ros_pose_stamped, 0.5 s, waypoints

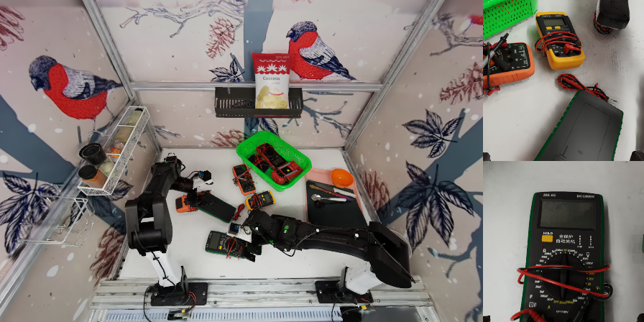R 159 82 98, 10 64 -76, 99 -16 -1, 89. L 346 211 155, 7 -79 -61, -100 -7 -2, 88. Camera -91 91 887, 64 -2 -77, -1 -100 1
right_pose: {position: {x: 0.1595, y: 0.0816, z: 0.0975}, orientation: {x: -0.717, y: -0.607, z: -0.260, w: 0.226}}
right_gripper: {position: 0.0886}
left_pose: {position: {x: 0.3460, y: 0.2112, z: 0.1549}, orientation: {x: 0.654, y: -0.613, z: 0.329, w: 0.297}}
left_gripper: {position: 0.0885}

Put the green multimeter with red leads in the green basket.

right_pose: {position: {x: 0.1636, y: 0.0853, z: 0.0803}, orientation: {x: -0.724, y: -0.598, z: -0.265, w: 0.220}}
right_gripper: {position: 0.0893}
left_pose: {position: {x: 0.3512, y: 0.2049, z: 0.1485}, orientation: {x: 0.652, y: -0.596, z: 0.341, w: 0.321}}
left_gripper: {position: 0.0894}
